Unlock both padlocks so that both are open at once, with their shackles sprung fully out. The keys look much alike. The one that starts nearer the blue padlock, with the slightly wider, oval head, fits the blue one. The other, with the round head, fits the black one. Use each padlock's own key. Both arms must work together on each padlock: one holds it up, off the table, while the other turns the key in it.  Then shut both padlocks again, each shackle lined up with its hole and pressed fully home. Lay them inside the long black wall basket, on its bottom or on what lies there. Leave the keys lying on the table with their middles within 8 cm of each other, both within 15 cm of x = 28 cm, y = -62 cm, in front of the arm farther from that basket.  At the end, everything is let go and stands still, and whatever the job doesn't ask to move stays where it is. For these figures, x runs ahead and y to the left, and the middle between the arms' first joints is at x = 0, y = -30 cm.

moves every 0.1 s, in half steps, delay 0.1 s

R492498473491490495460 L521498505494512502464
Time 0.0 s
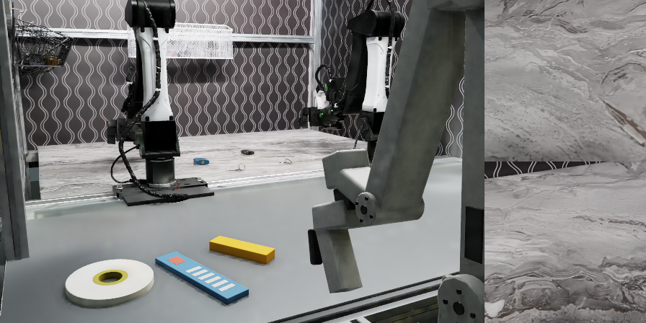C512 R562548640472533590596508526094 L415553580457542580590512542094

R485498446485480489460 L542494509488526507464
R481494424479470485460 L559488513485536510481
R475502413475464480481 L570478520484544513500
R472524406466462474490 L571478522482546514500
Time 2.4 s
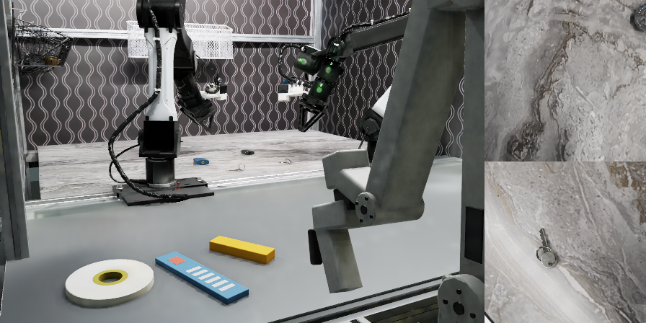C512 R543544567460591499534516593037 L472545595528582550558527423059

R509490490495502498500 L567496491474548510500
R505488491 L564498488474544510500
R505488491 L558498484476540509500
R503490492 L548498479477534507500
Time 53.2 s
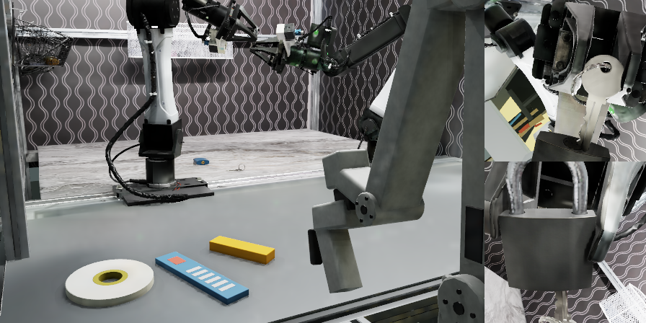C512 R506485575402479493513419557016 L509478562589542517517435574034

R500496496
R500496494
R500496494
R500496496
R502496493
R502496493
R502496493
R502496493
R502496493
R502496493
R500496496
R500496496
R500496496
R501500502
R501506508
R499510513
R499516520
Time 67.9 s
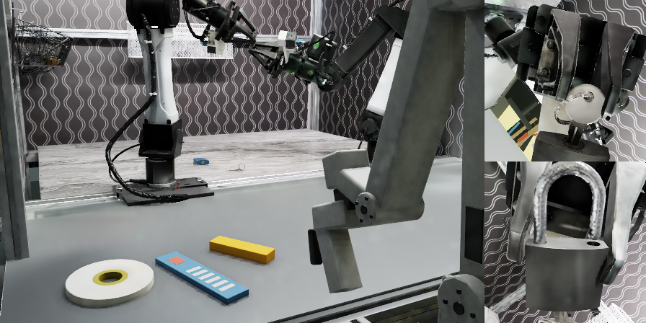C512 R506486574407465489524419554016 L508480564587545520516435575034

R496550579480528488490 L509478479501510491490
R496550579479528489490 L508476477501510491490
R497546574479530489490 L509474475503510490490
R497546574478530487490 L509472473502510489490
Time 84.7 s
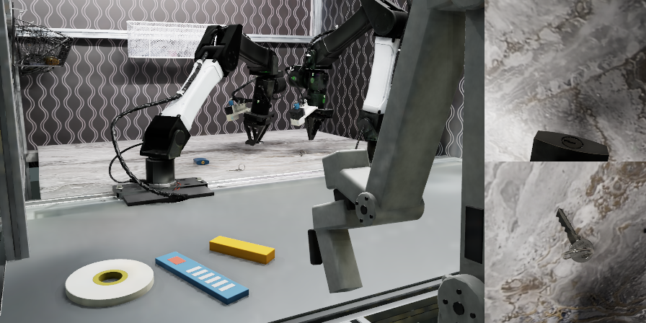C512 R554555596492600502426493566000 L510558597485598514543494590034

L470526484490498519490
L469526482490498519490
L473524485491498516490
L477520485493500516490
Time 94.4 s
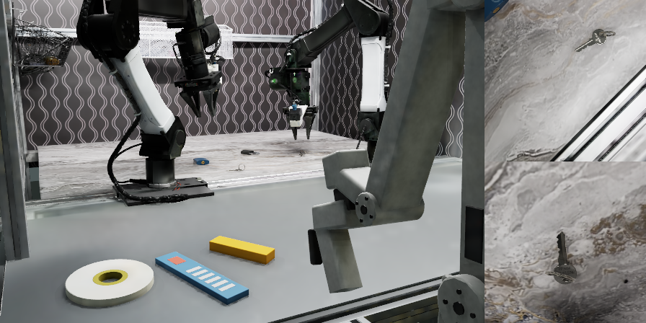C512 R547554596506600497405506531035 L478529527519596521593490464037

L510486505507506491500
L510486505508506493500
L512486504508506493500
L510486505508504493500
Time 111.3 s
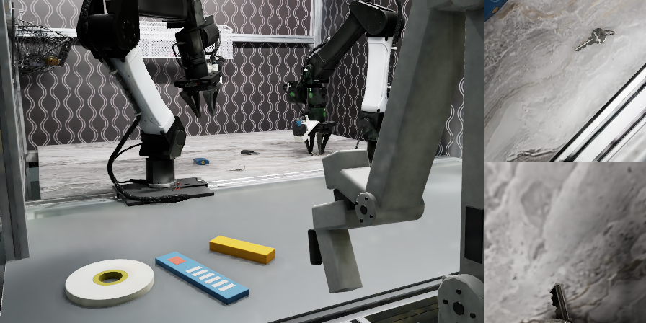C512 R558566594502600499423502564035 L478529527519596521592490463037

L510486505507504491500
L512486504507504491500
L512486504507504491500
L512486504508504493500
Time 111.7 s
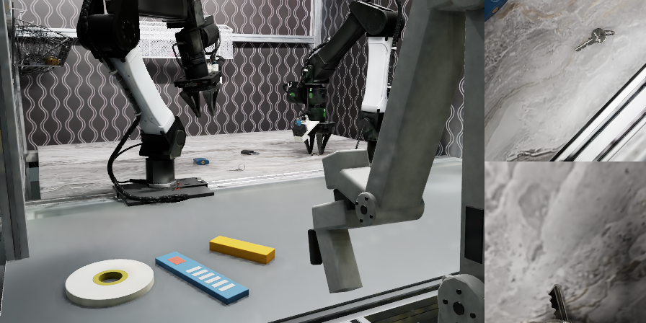C512 R557566594501600499424502565035 L478529527519596521592490463037

L510486505507504491500
L510486505507504491500
L510486505507504491500
R500472500 L512486504508504493500
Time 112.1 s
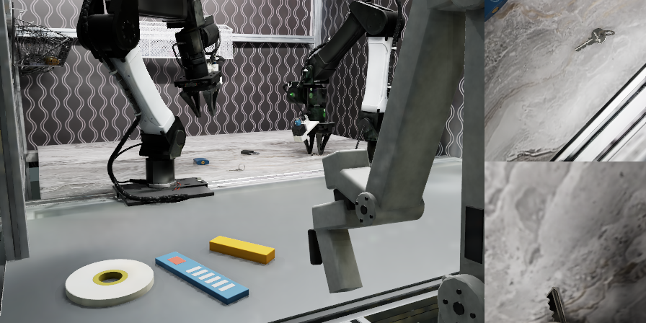C512 R557566594500600499424501565035 L478529527519596521592490463037

R500446500 L510486505508504493500
R490424497501498502527 L510486505507504491500
R480416497501494504527 L510486505507504491500
R457436483499488509514 L512486504507504491500
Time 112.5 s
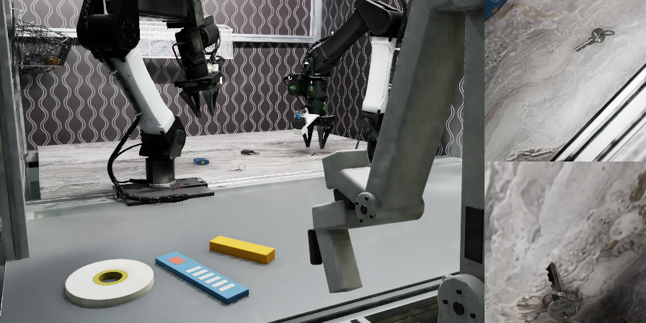C512 R556559595499600500425499566054 L478529527519596521592490463037

R438458468496480512500 L512486504507504491500
R430474465494480513500 L512486504507504491500
R420476471496480517500 L510486505507504491500
R413478476497480520500 L510486505508504493500
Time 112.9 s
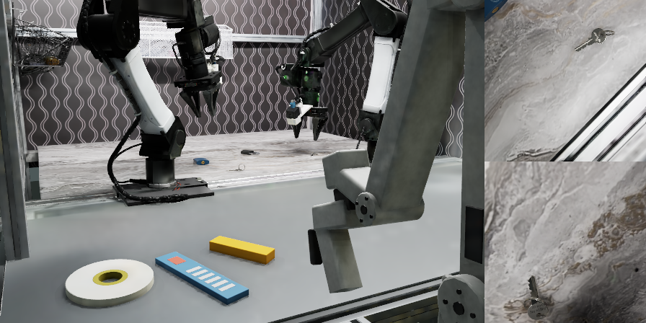C512 R548553591493600499419495558061 L478529527519596521592490463037

R407482476498480522500 L510486505508504493500
R401482478501478523500 L510486505507504491500
R397480478501478525500 L510486505507504491500
R394480481501478525500 L512486504507504491500
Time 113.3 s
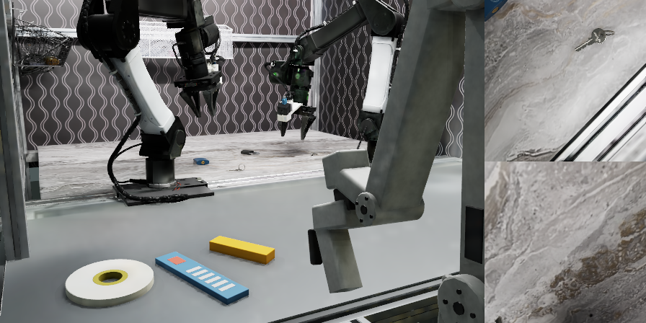C512 R536551586485599496413489549061 L478529527519596521592490463037

R394478481500478528500 L512486504507504491500
R391478480500478528500 L512486504507504491500
R393478480500478528500 L510486505507504491500
R390476477500476528500 L510486505508504493500
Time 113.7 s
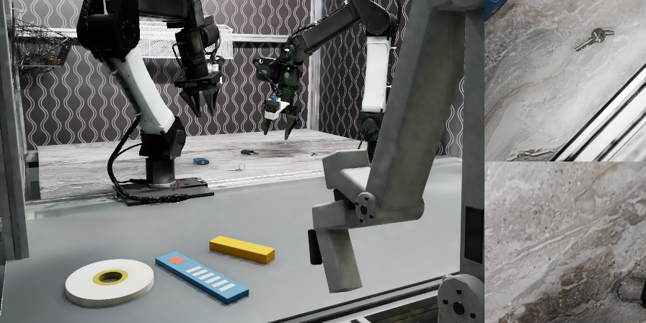C512 R523550582476597493410481539061 L478529527519596521592490463037

R388476477501476530500 L510486505508504493500
R388476477501476530500 L510486505507504491500
R387474475501474530500 L510486505507504491500
R387474475502474532500 L512486504507504491500
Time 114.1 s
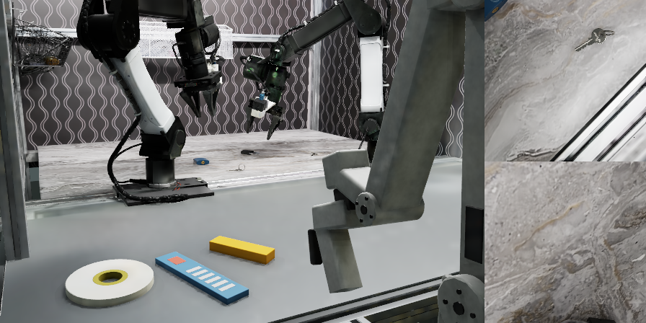C512 R510549578467594489409472530061 L478529527519596521592490463037

R392472476503474529500 L512486504507504491500
R415476482503478525500 L510486505508504493500
R423476485502480523500 L510486505508504493500
R432478486502482523500 L510486505507504491500
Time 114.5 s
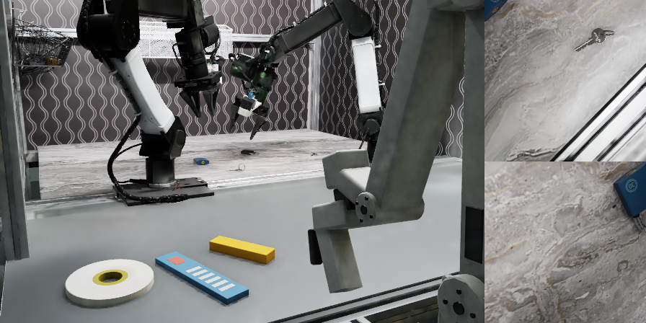C512 R498548575460591485409464522061 L478529527519596521592490463037

R432478486502482521500 L510486505507504491500
R436478484504484520500 L512486504507504491500
R441478487503486518500 L512486504507504491500
R448480488503486518500 L512486504507504491500
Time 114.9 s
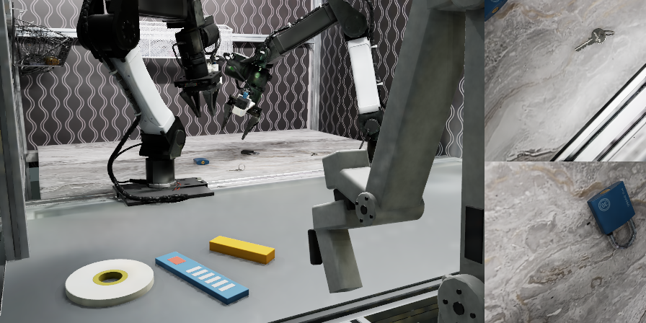C512 R492547573457588483410459517061 L478529527519596521592490463037

R451480491502488516500 L510486505507504491500
R453482490504488516500 L510486505508504493500
R451480489504488516500 L510486505508504493500
R453480488504488516500 L510486505507504491500
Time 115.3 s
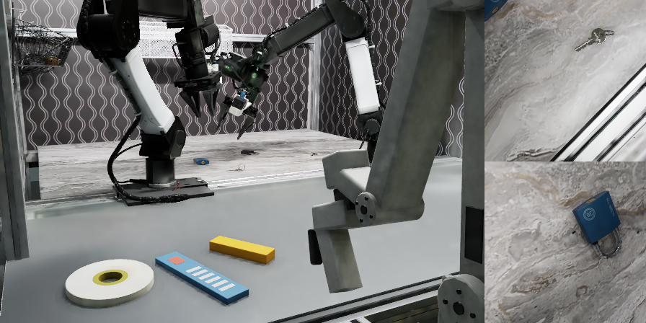C512 R489547572455587481411457515061 L478529526519596521592490463037

R458480493503490514500 L510486505507504491500
R466482494503492512500 L512486504507504491500
R470484495503492512500 L512486504507504491500
R470484495503492512500 L512486504507504491500
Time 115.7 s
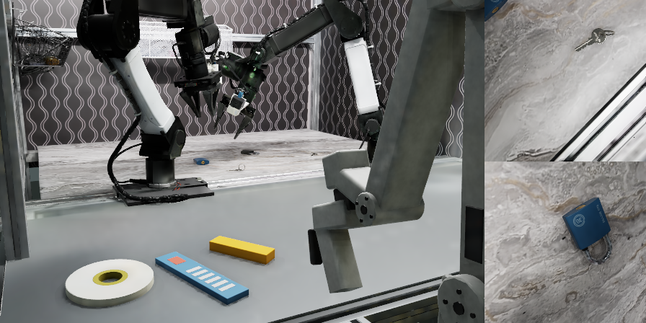C512 R487546572454587481411456513061 L478529526519596521592490463037

R471484496503492512500 L510486505507504491500
R473484496503494512500 L510486505508504493500
R473486496502494510500 L510486505508504493500
R473486496502494510500 L510486505507504491500
R473486496502494510500 L510486505507504491500
R473486496502494510500 L512486504507504491500
R473486496502494510500 L512486504507504491500
R473486496502494510500 L512486504508504493500
R473486496504494509500 L510486505508504493500
R477486496504494509500 L510486505507504491500
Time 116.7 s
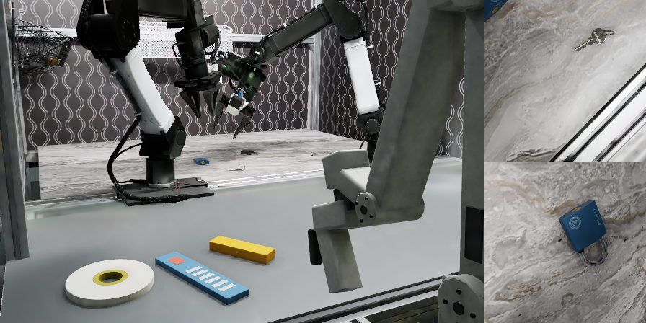C512 R486546571453586480412455512061 L478529526519596521592490463037

R484490498503496507500 L510486505507504491500
R489494500502496506500 L512486504507504491500
R491494499 L512486504507504491500
R491494499 L512486504507504491500
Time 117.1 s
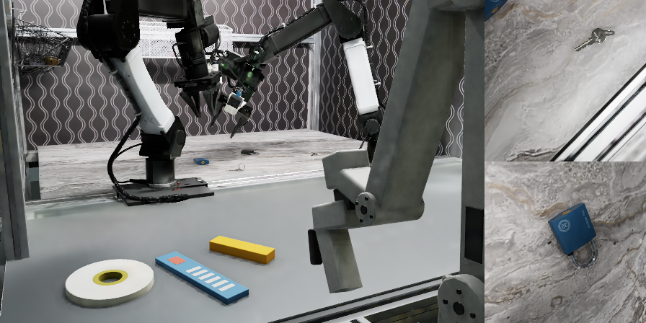C512 R485545571451585480413453511061 L478529526519596521592490463037

R491494499 L510486505507504491500
R491494499 L510486505508504493500
R492494501 L510486505508504493500
R492494501 L510486505507504491500
R492494501 L510486505507504491500
R494494500 L512486504507504491500
R492494501 L512486504507504491500
R478506498502492493500 L512486504507504491500
R464516495503484481500 L510486505507504491500
R458526491504478473500 L510486505508504493500
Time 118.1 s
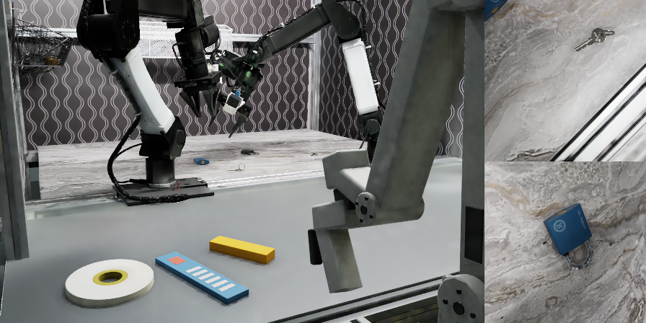C512 R482545571452585479412453509061 L478529526519596521592490463037

R473538485505476464500 L510486505508504493500
R490540487504476462500 L510486505507504491500
R501536491506480461500 L510486505507504491500
R510532494505482464500 L512486504507504491500
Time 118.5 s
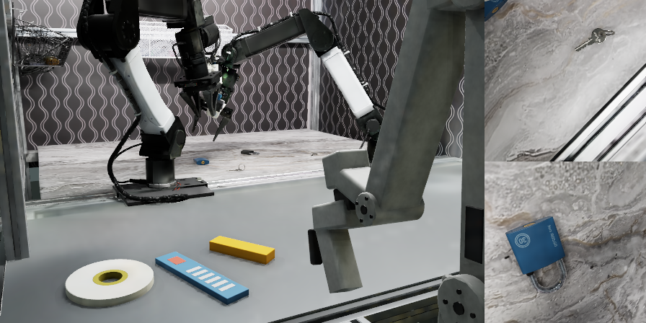C512 R471548570464590475407462498061 L478529526519596521592490463037

R522524496505488470500 L512486504507504491500
R526522494505490474500 L512486504507504491500
R524520495505490474500 L510486505507504491500
R512520497504490477500 L510486505508504493500
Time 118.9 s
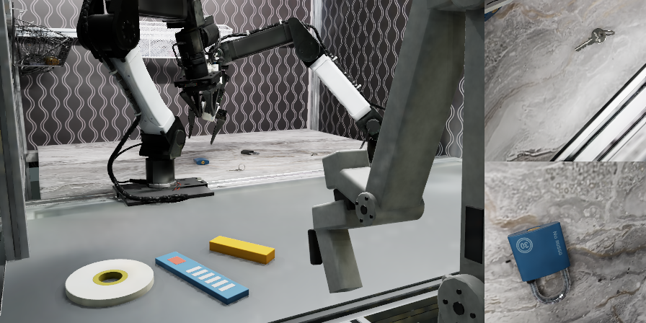C512 R469551569475593474404472491061 L478529526519596521592490463037

R509522496504490477500 L510486505508504493500
R516524496505490474500 L510486505508504493500
R520522496506490476500 L510486505507504491500
R525516497505492479500 L510486505507504491500
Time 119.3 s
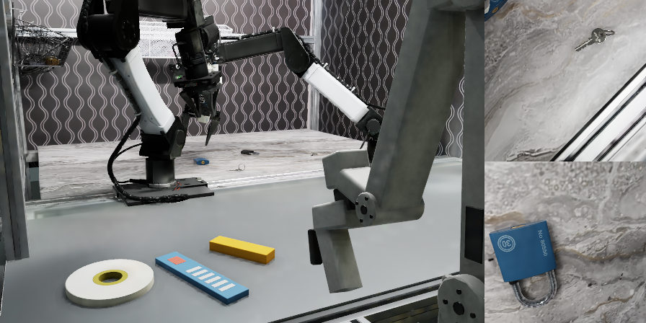C512 R466553569480594474404476487061 L478529526519596521592490463037

R531514497503496481500 L512486504507504491500
R530510499502498484500 L512486504507504491500
R525510499504498488500 L512486504507504491500
R522508500504498488500 L510486505507504491500
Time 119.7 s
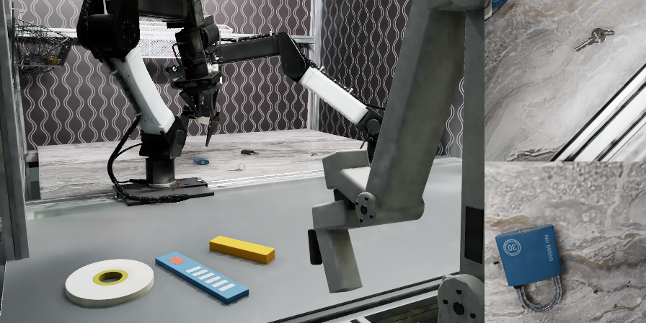C512 R466553569484595474403479485061 L478529526519596521592490463037

R520508501503498490500 L510486505507504491500
R520508501503498490500 L510486505508504493500
R520510501503498490500 L510486505508504493500
R520510501503498490500 L510486505507504491500
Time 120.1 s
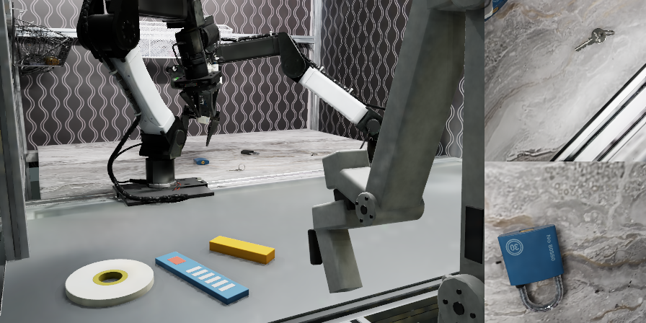C512 R467553569484595474403480485061 L478529526519596521592490463037

R520510501503498490500 L510486505507504491500
R520510501503498490500 L512486504507504491500
R519510499503498490500 L512486504508504493500
R514510499502500493500 L510486505508504493500
R510508498502500493500 L510486505507504491500
R508506499 L510486505507504491500
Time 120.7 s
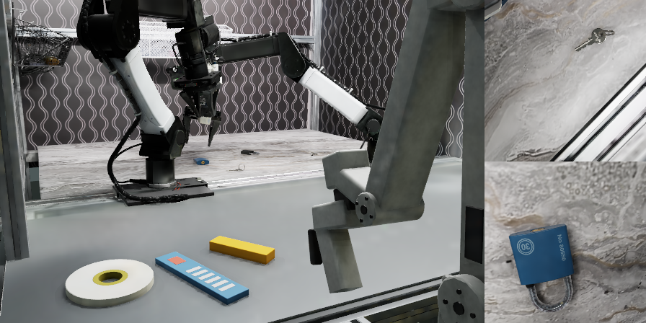C512 R468554569487596475403482484061 L478529526519596521592490463037

R506504498 L512486504507504491500
L512486504507504491500
L512486504507504491500
L510486505507504491500
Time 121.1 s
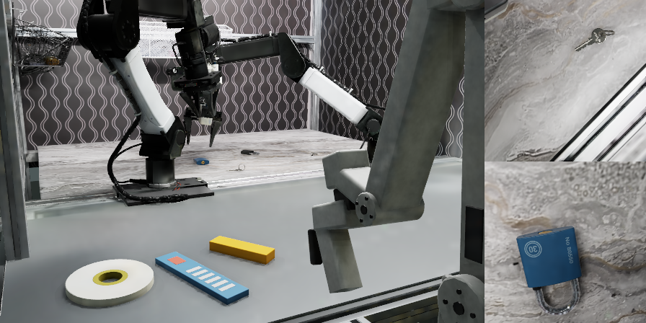C512 R469554569488596475403484484061 L478529526519596521592490463037

L510486505508504493500
L510486505508504493500
L510486505507504491500
L510486505507504491500
L512486504507504491500
L512486504508504493500
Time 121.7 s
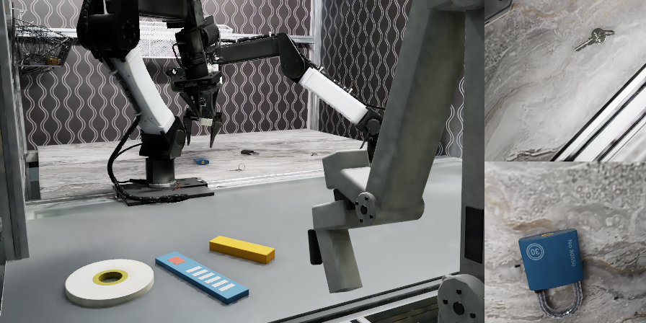C512 R469555569489596475403485484061 L478529526519596521592490463037

L512486504507504491500
L510486505507504491500
L510486505507504491500
R503514486500502494500 L512486504507504491500
R507526474499504486500 L512486504507504491500
R506526472497504486500 L510486505508504493500
R511530472497504486500 L510486505508504493500
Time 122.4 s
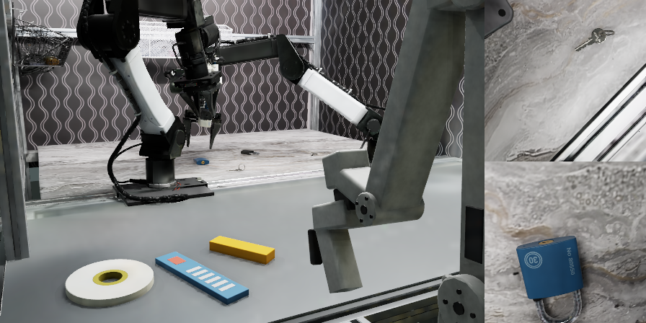C512 R469556567491597475402487484061 L478529526519596521592490463037

R514526480497506486500 L510486505507504491500
R511518489498506490500 L510486505507504491500
R510524492498504490500 L512486504507504491500
R507524497500504494500 L512486504507504491500
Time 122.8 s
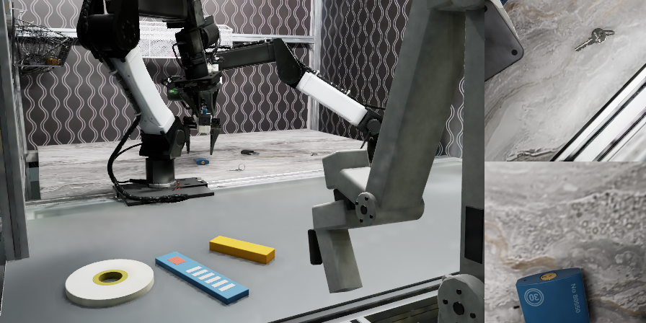C512 R470560563496597474402492485061 L478529526519596521592490463037

R506522498 L512486504507504491500
R504522499 L510486505507504491500
R504518499 L510486505508504493500
R500516500 L510486505508504493500
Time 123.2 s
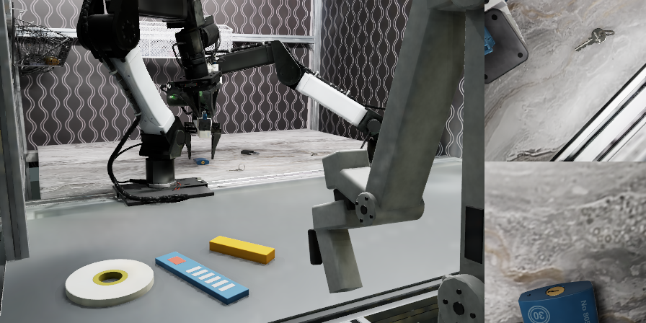C512 R471563563498597474401494485061 L478529526519596521592490463037

R500518500 L510486505507504491500
R500514500 L510486505507504491500
R502510499 L512486504507504491500
R502506499 L512486504507504491500
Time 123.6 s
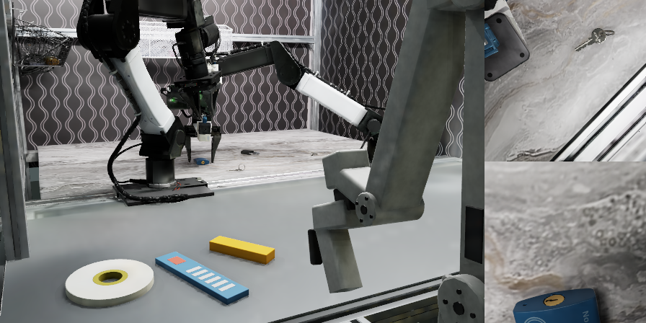C512 R470565563498597474401494485061 L478529526519596521592490463037

R502504499 L510486505507504491500
L510486505508504493500
R502504499 L510486505508504493500
R502504499 L512486504507504491500
R502504499 L510486505507504491500
L512486504507504491500
L512486504507504491500
R502504499 L512486504507504491500
R502504499 L510486505507504491500
R502504499 L510486505507504491500
R502504499 L510486505508504493500
R502504499 L510486505508504493500
R502504499 L510486505507504491500
L510486505507504491500
R502504499 L512486504507504491500
L512486504508504493500
L510486505508504493500
R502504499 L510486505507504491500
R502504499 L510486505507504491500
R502504499 L512486504507504491500
R502504499 L512486504507504491500
R502504499 L512486504507504491500
R502504499 L510486505507504491500
R502504499500500500460 L510486505507504491500
R502504499500500500460 L510486505508504493500
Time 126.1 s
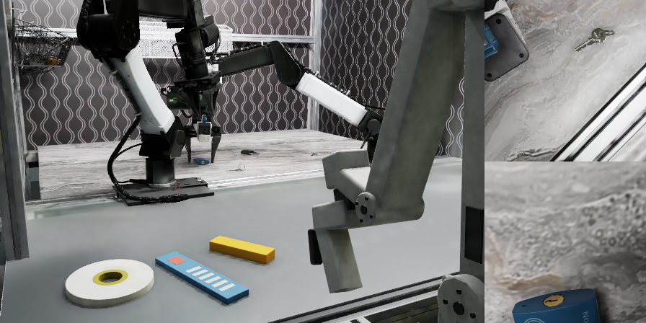C512 R471566563498597474401494486053 L478529526519596521592490463037

R500502500500500500460 L510486505508504493500
R500502500500500500461 L510486505508504493500
R500502500500500500461 L510486505507504491500
R500502500500500500461 L510486505507504491500
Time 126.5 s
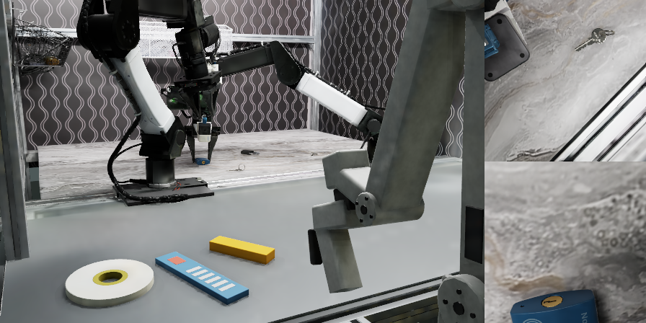C512 R471566563498597474401494486040 L478528526519596521592490463037

L510486505505504491500
L510488505506504493500
L510490503510518498500
L509492501513532501500
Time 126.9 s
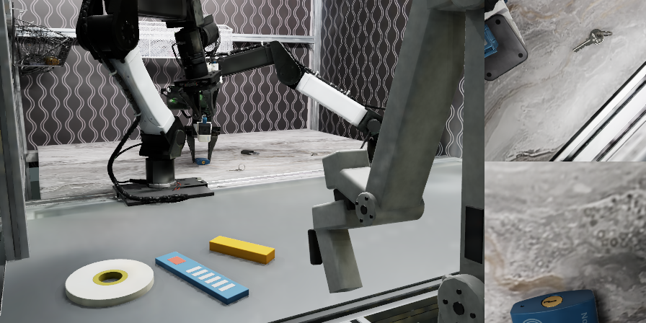C512 R471566563498597474401494486040 L478528526520596521592489462037

R500490500 L508494499517544504500
R500478500 L507498497517550506500
R502448499500500504490 L509498496520554507500
R502422499499500509490 L508498499520554507500
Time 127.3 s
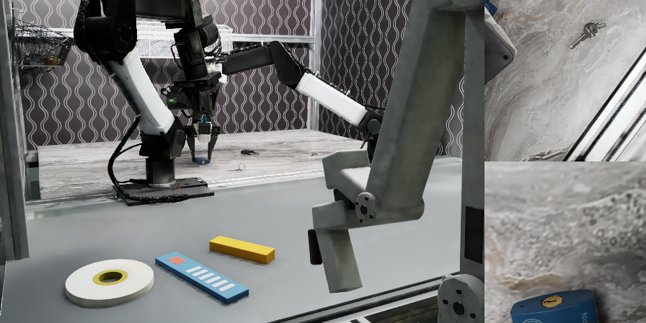C512 R470565563498597475401494486040 L478529525520596521584494447037

R511402506498504516490 L509496501520552507500
R516376513494506524490 L508494503520548507500
R513366516494508528490 L509494505519542505500
R509364524490510534490 L509494505519540503500
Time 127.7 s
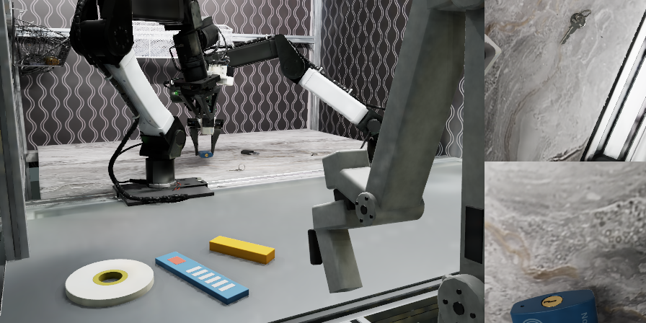C512 R473558563496597474401492486040 L478530523521595522570501429037

R512378530486512536490 L509494507519538503500
R521388531483512534490 L509494507519538503500
R510408520486510529490 L510492509516530502500
R505402517487508533490 L510492509516530502500
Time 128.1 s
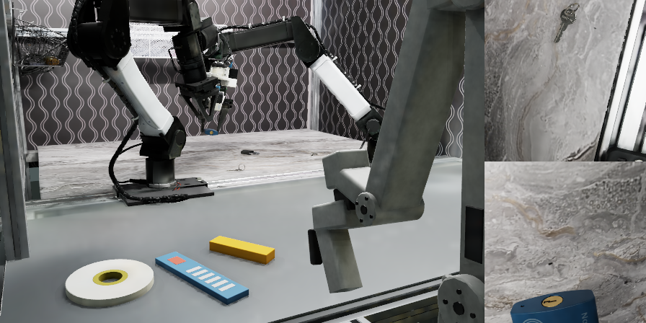C512 R477544569483594471402481494040 L477530522521595522558507419037

R508396516485508534490 L510492509516530502500
R516386519484508536490 L509492507518534502500
R510398513487506533490 L510492509515526500500
R512394519488508535490 L513496512513528501500
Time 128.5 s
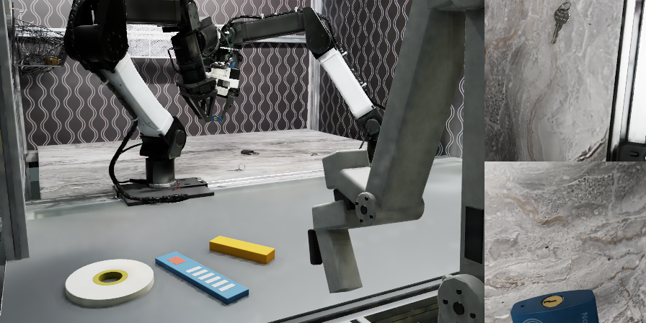C512 R480534572472590468404471501040 L477530522521595524547512412037

R513394516486508536490 L517500515511528502500
R520388518484508536490 L517504517512530504500
R511400511487506533490 L517502517511524502500
R514394509486506536490 L525514527506522504500
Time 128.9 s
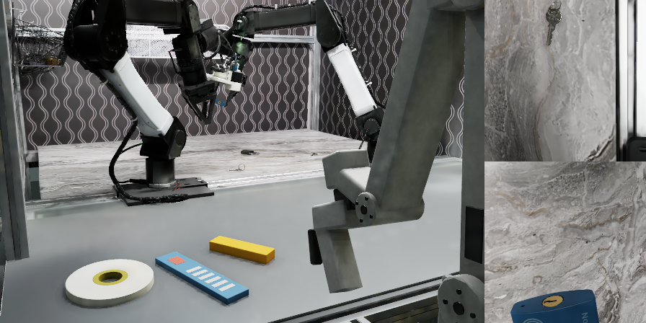C512 R483523576461585465408461508040 L477532522520595523536515408037

R518392502484504536490 L532526539498518507500
R523384499483504539490 L539538545495518509500
R525374482484500543490 L545546553491516510500
R526372468485496544490 L549548558493514509500
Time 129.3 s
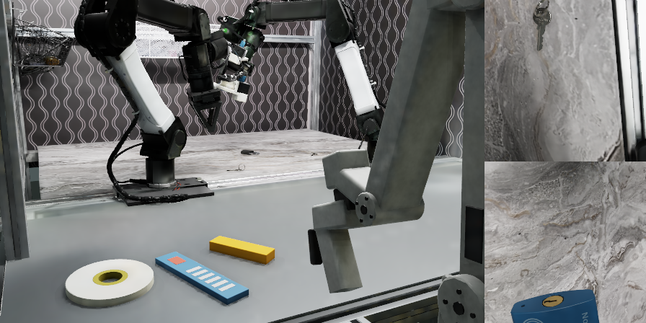C512 R486513578450578463414451513040 L480538525514598514527510404037

R527376453485492544490 L552552561492512512500
R526380445485488544490 L555548564493510509500
R527384442487488544490 L557540570495510509500
R525384439487486544490 L559538574496508506500
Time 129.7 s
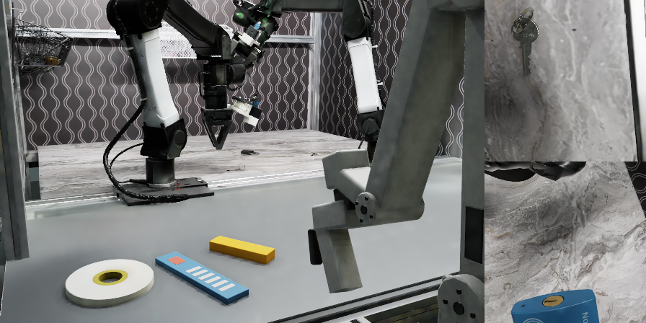C512 R491500573440568458422440515040 L485550531502600499522499402037

R517404450489488537490 L549522558501508502500
R517402446489488539490 L532506539504506499500
R521402444489486539490 L521490522507506495500
R525396439490486540490 L517486515506504493500
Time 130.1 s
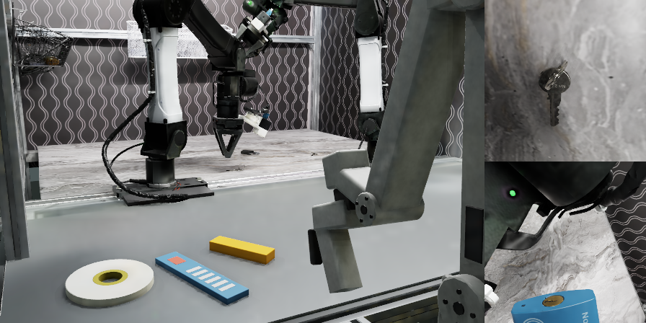C512 R495490567434559453429431514040 L490556537497600496520496402037

R522400446491488538490 L516488513506504493500
R522408451490488536490 L514488514504504494500
R518418459491488531490 L513488512504504494500
R515426462492488529490 L513488512504504494500
